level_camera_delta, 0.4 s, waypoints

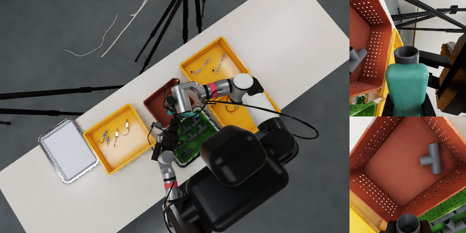R -6 1094 181, -13 99 3, 99 13 -8, 22. L 8 1095 129, 8 17 98, 2 -99 17, 28. Camera 1271, 0 99 11, 100 0 0

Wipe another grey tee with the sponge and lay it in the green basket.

R500500500500500500478 L464500504500501500472
